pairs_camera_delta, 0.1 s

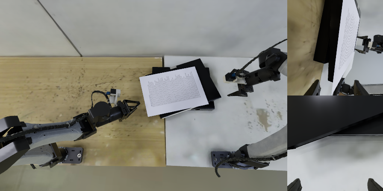R 427 -45 712, -43 26 86, 3 -95 31, 87. L -35 48 659, 83 -28 48, 32 -48 -82, 47. Camera 737, -2 -33 -95

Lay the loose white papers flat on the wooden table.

R: position x=-5 y=+4 z=-2 rotation rx=-1.5 ry=-1.5 rz=+0.4 grip=-1 | L: position x=+1 y=-2 z=-2 rotation rx=+0.9 ry=+0.6 rz=-0.6 grip=-1
